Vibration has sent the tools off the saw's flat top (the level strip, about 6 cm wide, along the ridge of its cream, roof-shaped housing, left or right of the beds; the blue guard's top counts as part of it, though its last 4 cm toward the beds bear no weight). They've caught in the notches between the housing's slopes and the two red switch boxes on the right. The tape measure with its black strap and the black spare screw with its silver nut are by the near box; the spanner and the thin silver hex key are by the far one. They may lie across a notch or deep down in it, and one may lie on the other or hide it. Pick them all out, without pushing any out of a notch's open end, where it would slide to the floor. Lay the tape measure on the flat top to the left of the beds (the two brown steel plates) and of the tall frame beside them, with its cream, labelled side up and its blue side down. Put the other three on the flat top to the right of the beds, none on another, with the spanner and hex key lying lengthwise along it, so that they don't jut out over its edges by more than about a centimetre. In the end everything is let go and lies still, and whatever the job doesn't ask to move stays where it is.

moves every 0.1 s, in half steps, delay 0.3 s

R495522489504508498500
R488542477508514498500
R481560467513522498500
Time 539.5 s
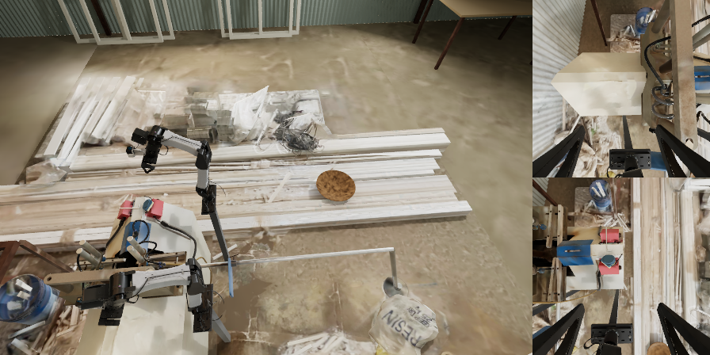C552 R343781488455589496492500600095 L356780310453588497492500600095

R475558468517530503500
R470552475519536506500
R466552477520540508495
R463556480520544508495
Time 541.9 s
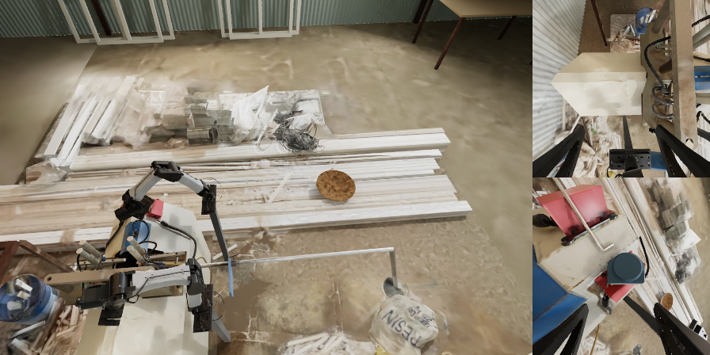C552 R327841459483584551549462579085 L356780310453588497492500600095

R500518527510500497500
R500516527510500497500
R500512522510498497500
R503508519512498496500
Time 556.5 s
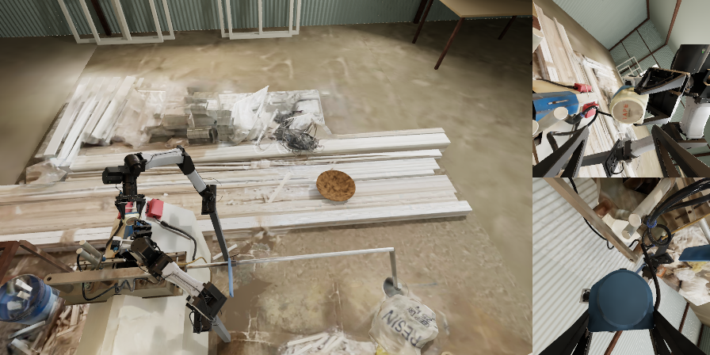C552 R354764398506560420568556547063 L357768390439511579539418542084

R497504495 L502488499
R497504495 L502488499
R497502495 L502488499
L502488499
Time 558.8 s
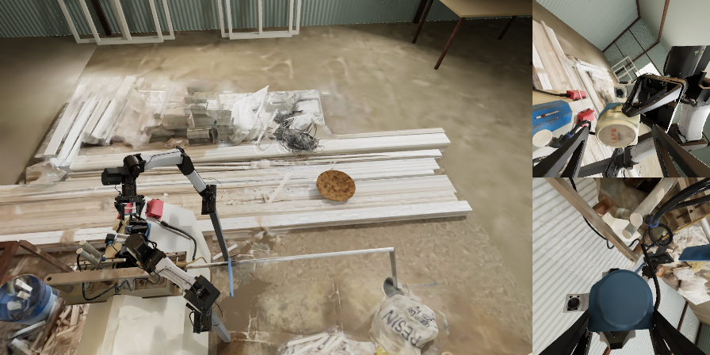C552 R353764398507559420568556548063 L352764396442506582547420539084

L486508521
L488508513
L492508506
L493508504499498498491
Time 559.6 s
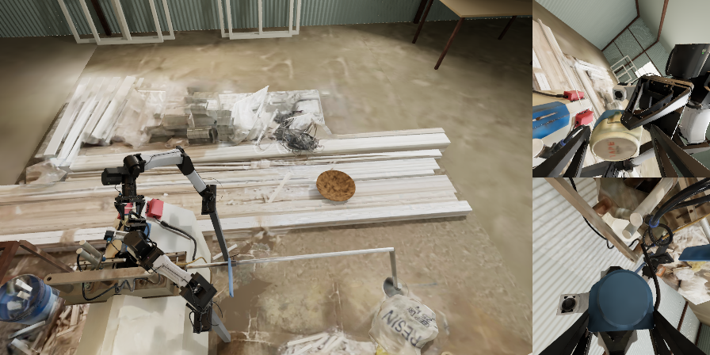C552 R353764398507559420568556548063 L350764399443505582547421538076

R501506502 L502506508500504500482
R501506502 L502506508500506500482
R501506502 L502506508500506500491
R501506502 L502506508500506500491
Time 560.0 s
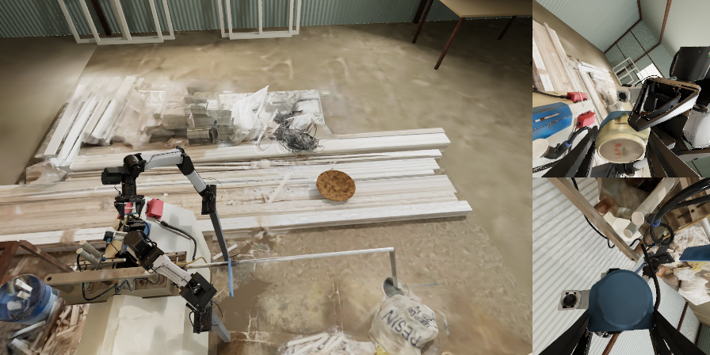C552 R353763397507559419567557547063 L349765398441506580546421540059

R501506502 L502506508500506500491
R501506502 L502506508
R501506502 L502506508
R501504502 L504504507
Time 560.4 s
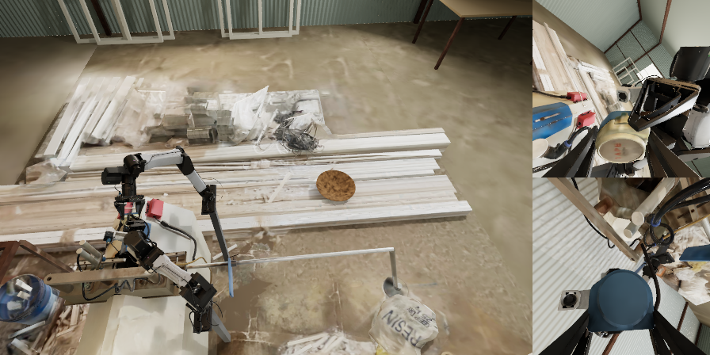C552 R353763397507559419567557547063 L349765398441506580546421540059

R503504501 L505504506
R504502500 L505502506
R504502500 L505504506
R504502500 L505504506
R504502500 L505504506
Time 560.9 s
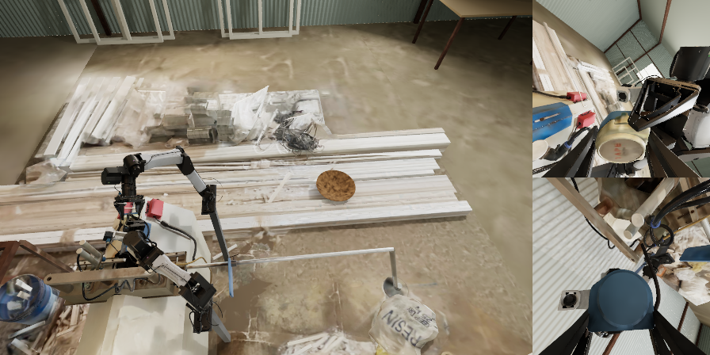C552 R353764398506559419567557547063 L349765398441506581546421540059

R504502500 L505502506
R504502500 L505502506
R504502500 L505502506
R504502500 L505502506
R504502500 L505502506
R504502500499500498521 L505502506
R504502500499500498521 L505502506
R503502501499500498519 L505502506
R497494504 L500498496
R496492504 L496498491500492500490
R496494506 L493498490500492500490
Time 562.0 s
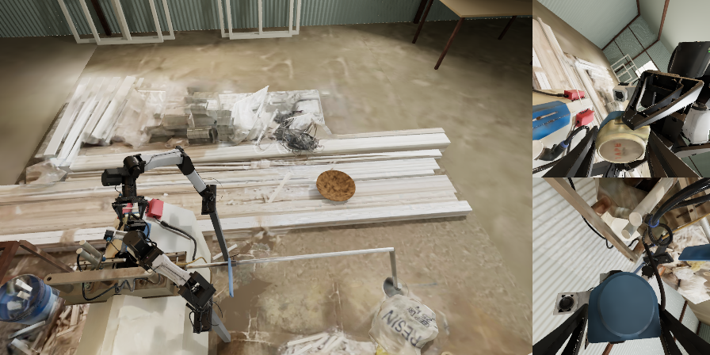C552 R354765397508559420568556548083 L350766400445507583548421538059

R487474524498502505500 L492498488500490500490
R480454541496502509500 L491498487500490500490
R467450563497502517483 L476498474496486500490
R451464580501504524483 L462502463487484497490
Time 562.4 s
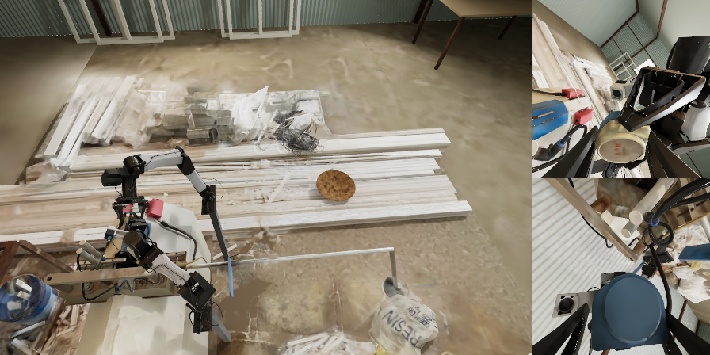C552 R354764397509559420567556548083 L350766401446507584548421537059

R446478576502504526490 L458516461481484494490
R443508569508502530464 L445528452473482491490
R454542561517496525464 L434522439470478493490
R453564559523496524482 L425510430469474496490
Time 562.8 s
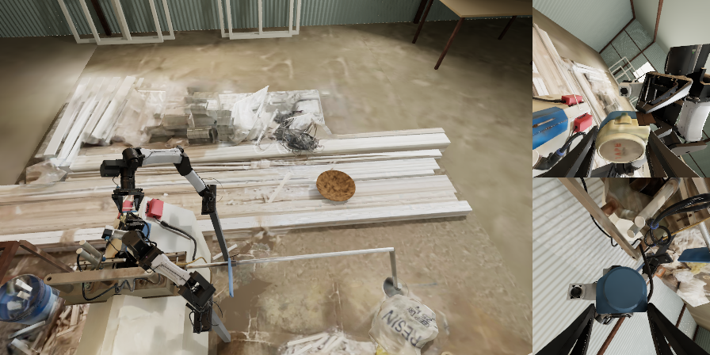C552 R348756407501557418562564545067 L347763399444505582550423539059

R453572568529498526500 L428504424467474496490
R453570575530498530500 L432510422467476496490
R457558580528498533500 L435516419463476494490
R472530561520498530500 L454518436472480494490
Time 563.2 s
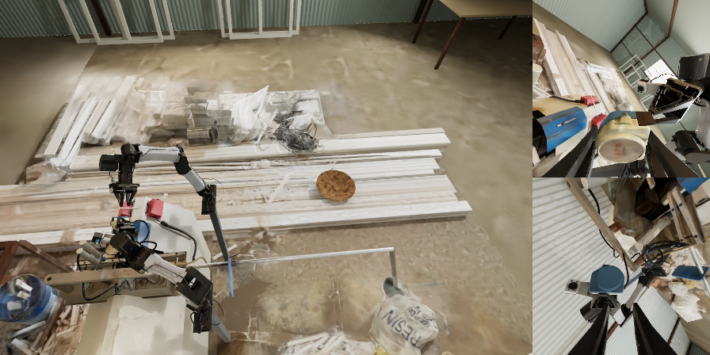C552 R341764414498563422555566551031 L337764391437516576546429553059

R476528564520496530500 L460520433473482491490
R473534567522494531500 L460518424471480492490
R472548579526494530500 L447512408469478491490
R473538567523496524500 L462512423474480493490
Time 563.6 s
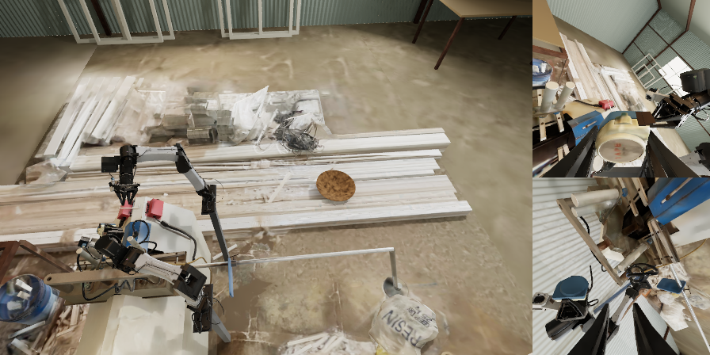C552 R337773422493570429547565559031 L329765383433525569542436564059

R479538569525494523500 L470516421473482491490
R482540572526492525500 L474520417471484487490
R486552583530490523500 L464518402469480487490
R487538572524494521500 L475516419474482488490
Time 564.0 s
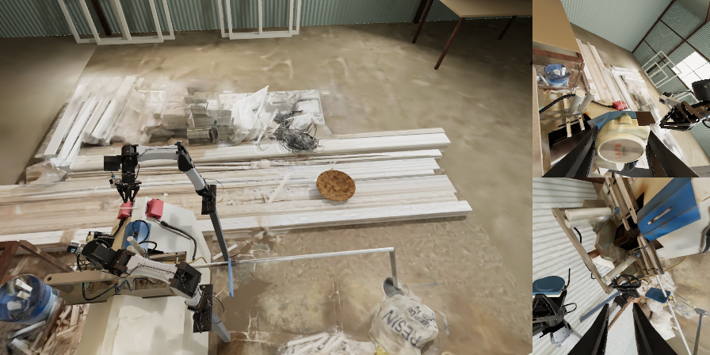C552 R334781431489575435538563567031 L322765373429533562538444574059

R488536571524492521500 L486522418475484486490
R492540573526488521500 L488524410474484484490
R495550583530488521500 L484520392471482483490
R495538570526490516500 L490520413477486485490
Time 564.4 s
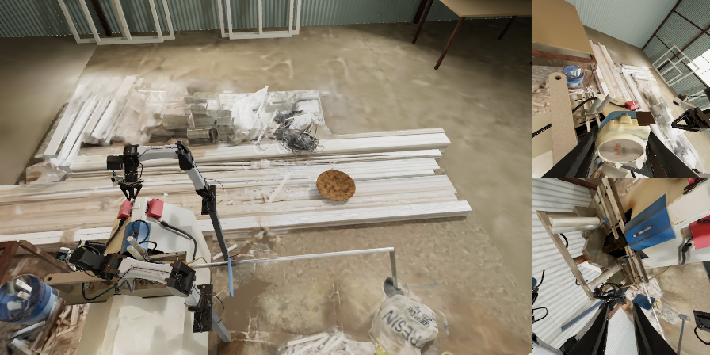C552 R332789439487580442531559575031 L316765363427541554533452581059

R481540561528490515500 L501524417476488483490
R464544554530488516500 L508528413477488480490
R453558559533488513500 L505524394474486479490
R461554551529494508500 L508522413479488481490
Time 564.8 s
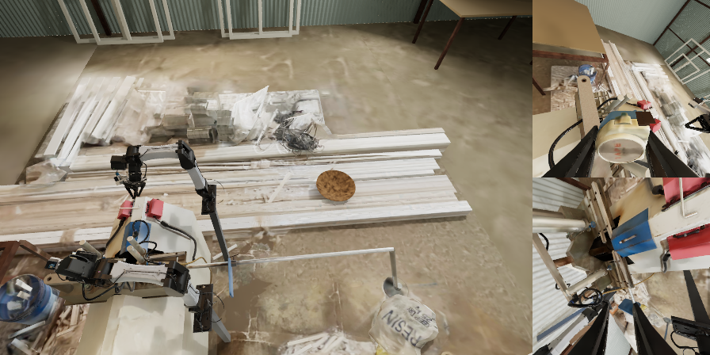C552 R332796448486585449522552582031 L312766351425549546527460587059

R453564548529494504500 L517526418480490479490
R446566545530494503500 L525530416479492477490
R435572544533492504500 L525528398479490475490
R445554538527496504500 L525526416483490479490
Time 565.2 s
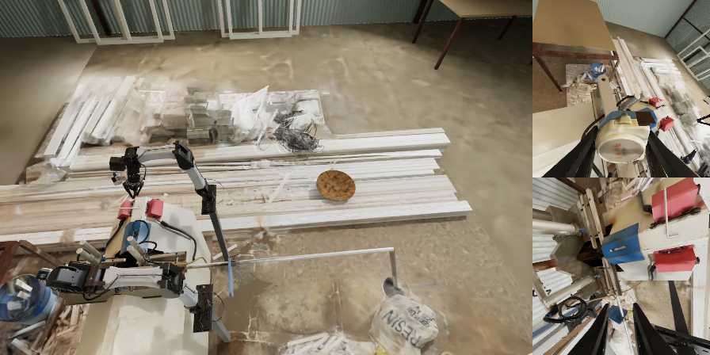C552 R327803452484589458514544589031 L310766338426556538523467592059

R444546539529494508500 L534530420484492477490
R440544541530492510500 L542532423485494474490
R433556545533492508500 L543528407484492472490
R445550538528494506500 L540526424487492475490
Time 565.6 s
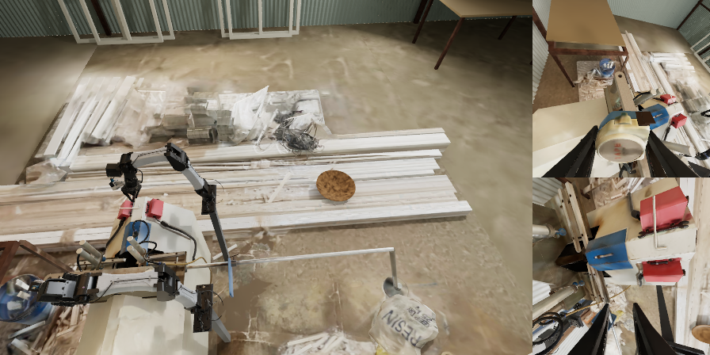C552 R320814455486594468509534594031 L311768326428562531519474595059

R450552538530492505500 L549532428488494472490
R448552539530490507500 L556536429489494470490
R440562541534490505500 L560536414489494470490
R451552536529492504500 L554534428491492473490
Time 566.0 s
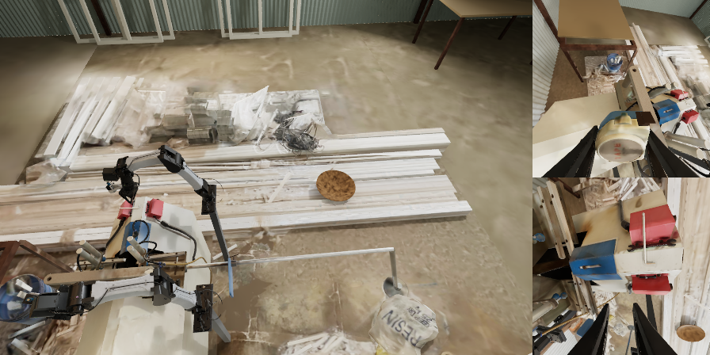C552 R312823459486596477504523597031 L313769314431568525516480597059

R453550537527494504500 L544558445494494465490
R456548538527492504500 L535578458494494461490
R452552538529492504500 L529592450494490456490
R461550533524494504500 L524604459495488453490
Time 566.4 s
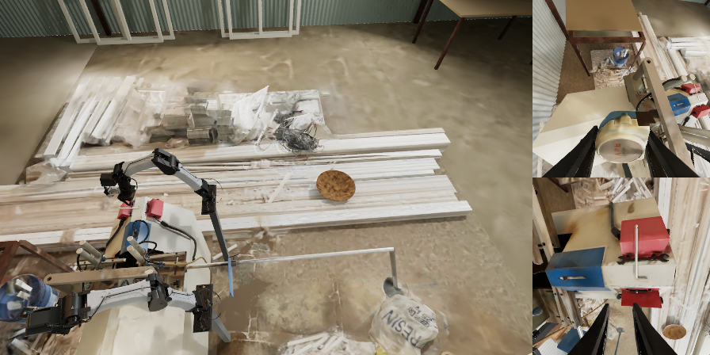C552 R306833461486598487498513599031 L317771303435573521513484598059

R472542530519496502500 L521606465494484456490
R479530526514500502500 L518604473494484456490
R487522524513502500500 L521580480494486465490
R492530524513502498500 L516582483494486465490
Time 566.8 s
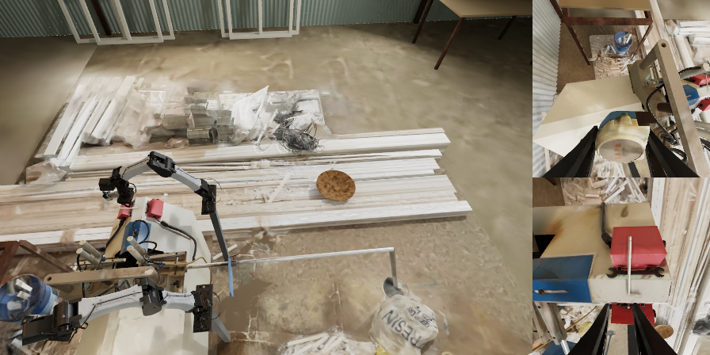C552 R301840463485599494493505600031 L315784299447582519510484598059

R496534522510502497500 L516590487493486463490
R495540521509502496500 L514602488493484459490
R501538520509504496500 L516588487493486463490
R502542521508504494500 L522590487492486462490
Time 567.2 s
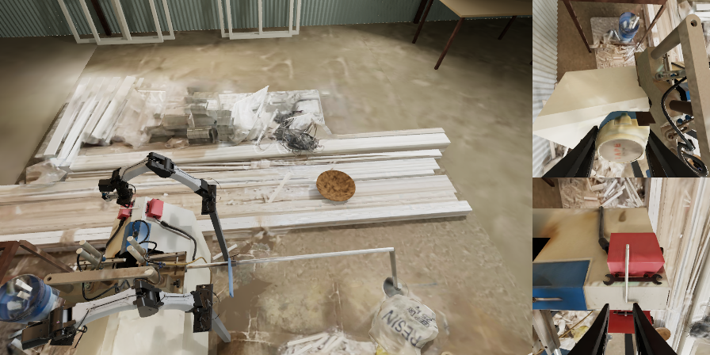C552 R298842464482598496492503600031 L314794297456588516506485599059

R502540521509504496500 L527590487490486462490
R499542521509504496500 L530600489488484459490
R502538521508504494500 L531584491490486462490
R502530521508504494500 L533586490488486463490
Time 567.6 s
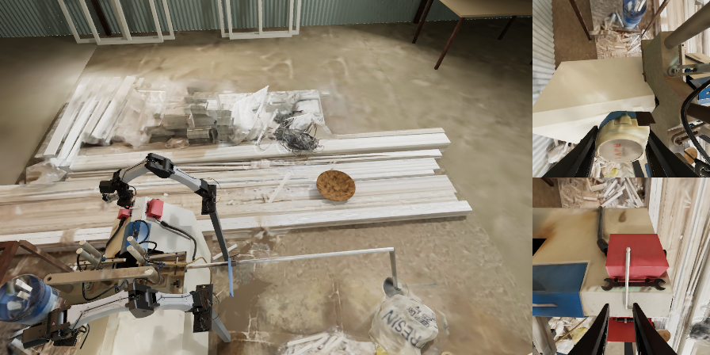C552 R298845464482598496491503600031 L313807297466593513503487599059

R504522522508504494500 L538586490487486462490
R504518522509504496500 L542598490486486458490
R504518522509504496500 L540582491487488462490
R506518521508504494500 L547586490485488461490
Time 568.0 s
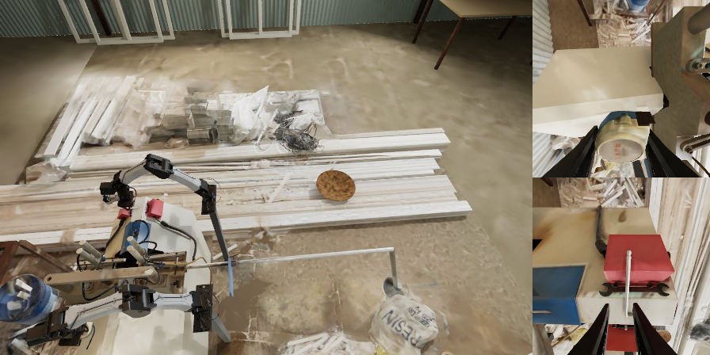C552 R297848464482598496491503600031 L312818298476597510499490600059

R509518522508504494500 L551584490485488461490
R509518522508504494500 L551584490483490462490
R509518522508504494500 L549584491487490464490
R507516523508504494500 L548578489487490469490
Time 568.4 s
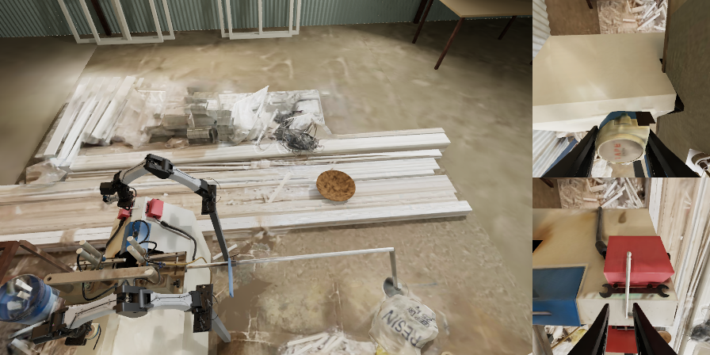C552 R297848464482598496491503600031 L313830299487599505497494600059

R506516521508504494500 L547552486489490474490
R506516521508504494500 L544544485488492477490
R506514521508504494500 L542542486492492479490
R506516521508504494500 L543546487491492478490
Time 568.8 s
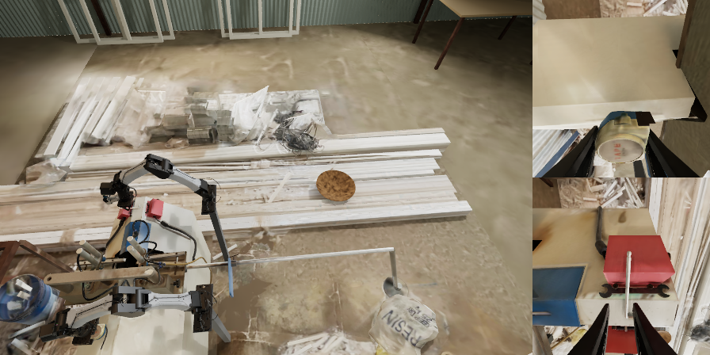C552 R297848464482598496491503600031 L315842300494600503496497600059

R506516521508504494500 L546538488493492477490
R506514521508504494500 L544534489494492479490
R506514521508504494500 L547532490494494479490
R506516521508504494500 L547532492493494477490
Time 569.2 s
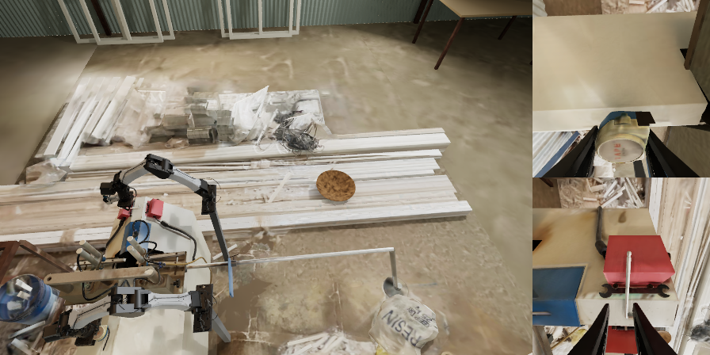C552 R297848464482598496491503600031 L314846299494600502496498600059

R506514521508504494500 L547530490493494477490
R506514521508504494500 L547532490493494477490
R506516521508504494500 L549534491493492477490
R506514521508504494500 L552528492495492476490
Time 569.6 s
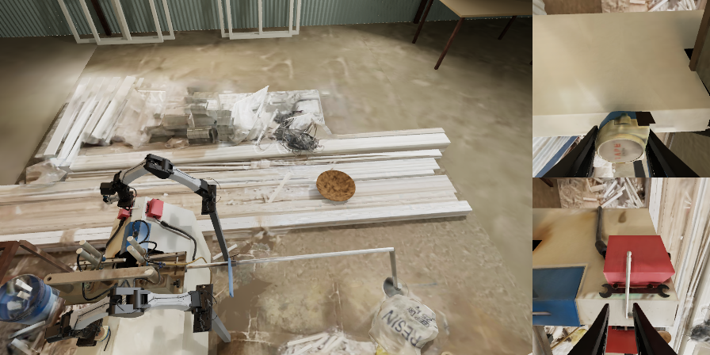C552 R297848464482598496491503600031 L314849299493600502496498600059

R506514521508504494500 L549522491495494476490
R506514521508504494500 L549516491493494477490
R506514521508504494500 L549514491493494477490
R506514521508504494500 L549514491493494477490
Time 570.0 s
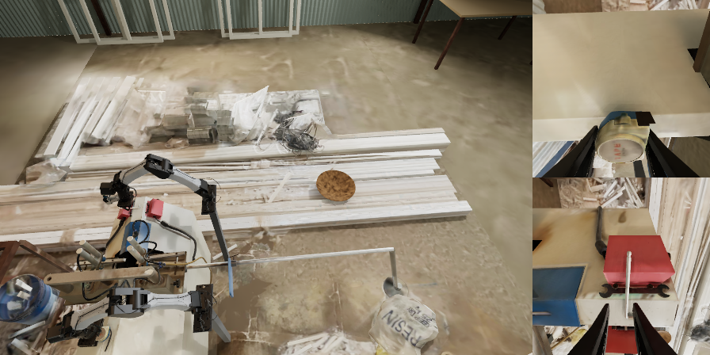C552 R297848464482598496491503600031 L314851299493600502496498600059

R508514521508504494500 L550514493495494476490
R505508515506502495500 L552514492495494476490
R504502509 L552514492495494476490
R502498508 L552514492495494476490
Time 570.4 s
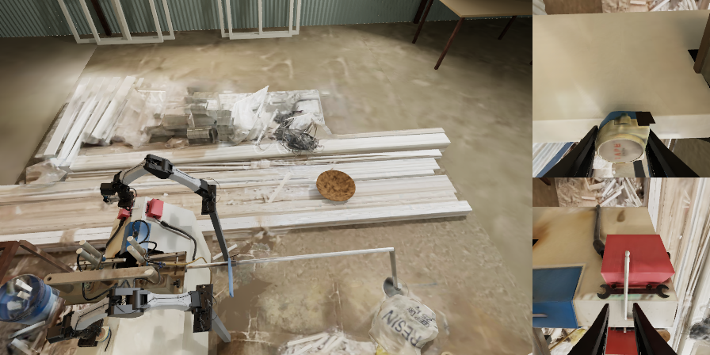C552 R297850465483599498492501600031 L313851299493600501496498600059

R501498506 L552514492495494476490
R501498506 L552514492495494476490
R501496506 L548512494496494478490
R500496504 L543510496497494481490
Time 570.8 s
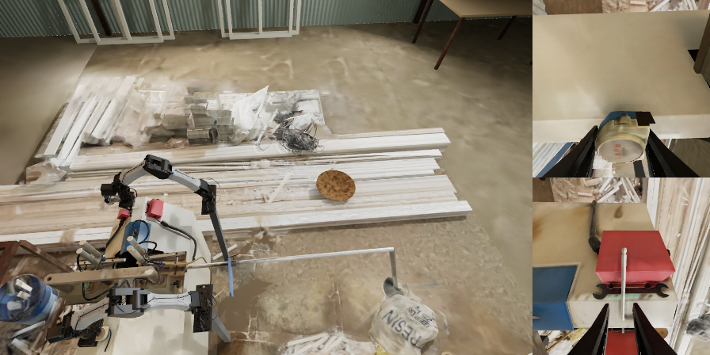C552 R298850465484599499492500600031 L314851299493600501496499600059

R500498504 L532506497499496485490
R500498504 L524502499499498489490
R500496504 L520500499500498491490
R500496504 L520500499500498491490
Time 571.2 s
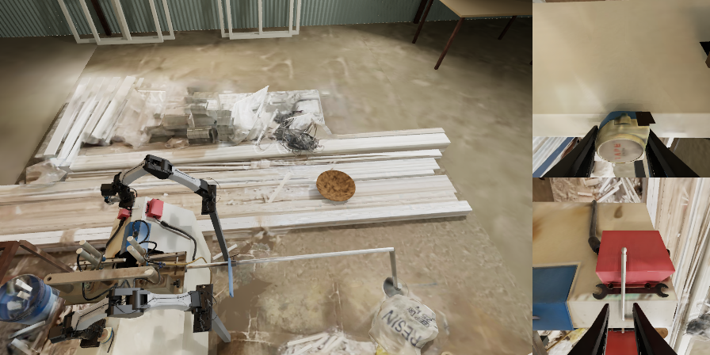C552 R298850465484599499492500600031 L317853298498600499494501600059

R501498506 L518500500500498491490
R501496506 L518500500500498491490
R500496504 L519500502500498491490
R500496504 L518498500500498491490
R500496504 L519498502500498491490
R500496504 L518498500501498493490
R500496504 L516498501501500493490
R498496505 L516498501501500493490
R497496504 L516498501501500493490
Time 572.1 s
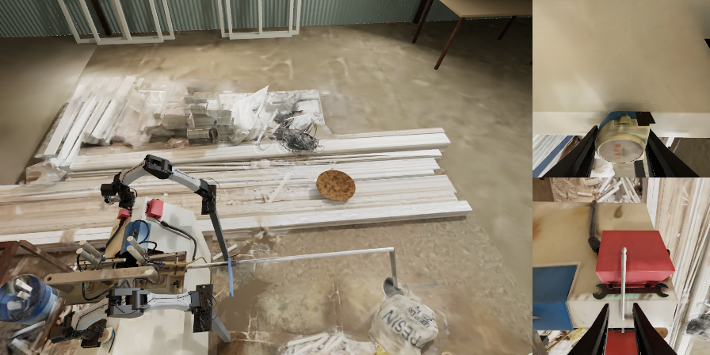C552 R298851465484599499492499600031 L317853298499600498493502600059

R497498504 L516498501501500493490
R497500504 L516498501501500493490
L514498502501500493490
L512498501
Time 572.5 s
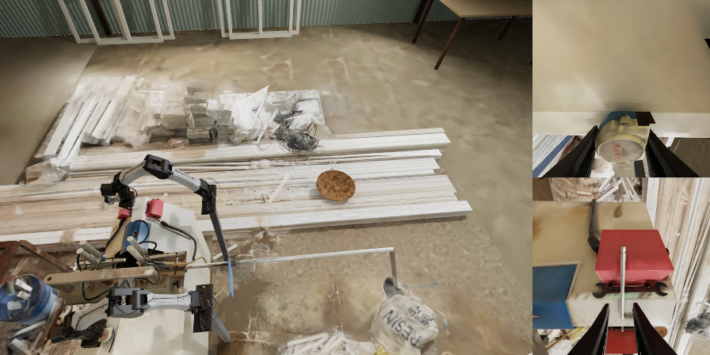C552 R298850465485599500492499600031 L318853298500600498493502600059

L506498499
hold
hold
hold
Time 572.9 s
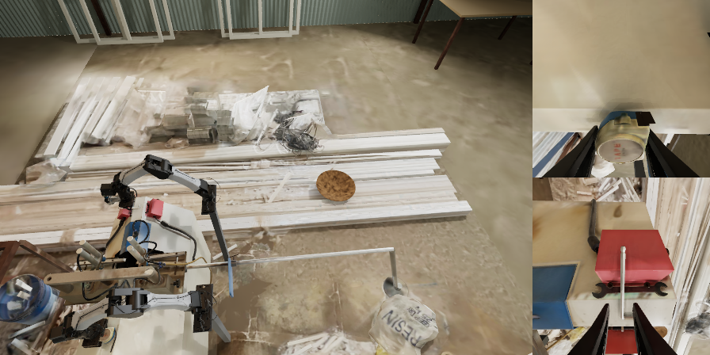C552 R298850465485599500492499600031 L319853298502600499493501600059

hold
hold
hold
hold
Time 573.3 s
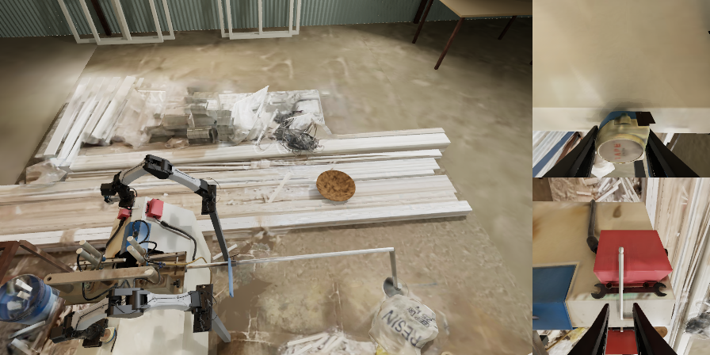C552 R298850466485599500492499600031 L320853298503600499493501600059

L497498499
hold
hold
hold
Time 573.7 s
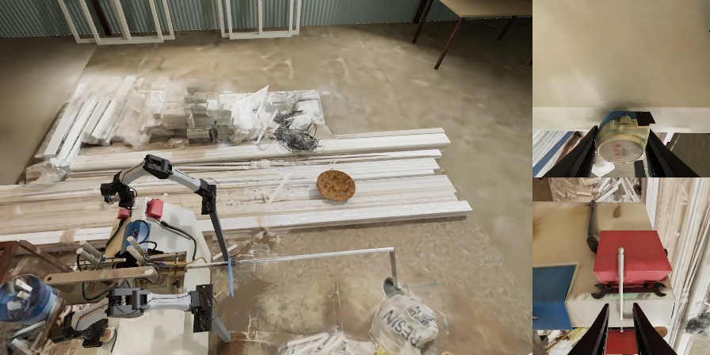C552 R298850466485599500492499600031 L320853298503600499493502600059

R497508499 L498508501500500500504
R496514500 L498516501
R493518499 L498522501
R491512500 L497518499
R488510499 L500520500
R488510499 L500522500
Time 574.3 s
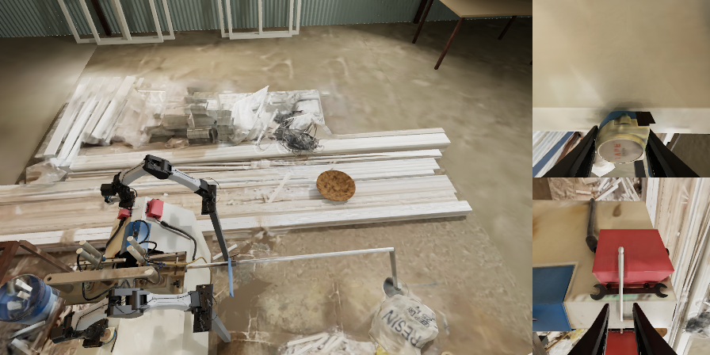C552 R298852466486599500492499600031 L320854298504600499493501600059

R486512498 L503526501
R488516499 L503528501
R491512500 L504524500
R493508499 L503518501
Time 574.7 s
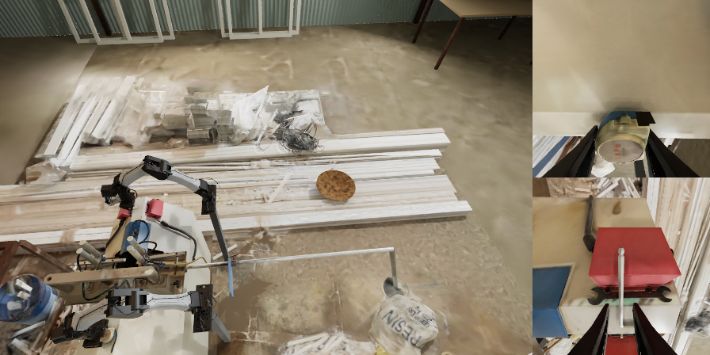C552 R298854466486599500492499600031 L319856298503600499493502600059

R496504500 L505516502
R496502500 L505516502
R497502499499502503494 L505516502
R498502501499502503494 L505516502
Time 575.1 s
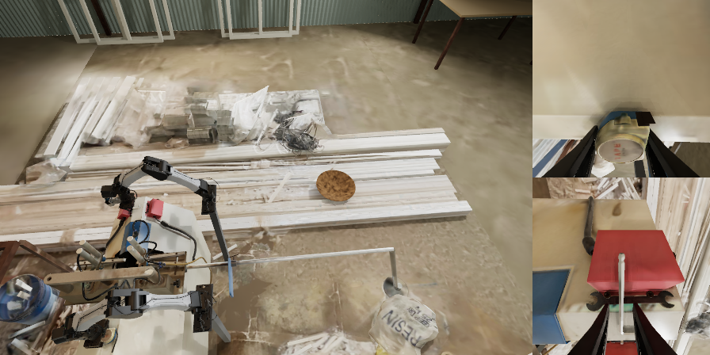C552 R297855466486599500492499600031 L319857298503600499493502600059

R498504501499502503488 L504516500
R498504501499502503488 L504516500
R500504500499502503488 L504516500
R500504500500502500491 L504516503
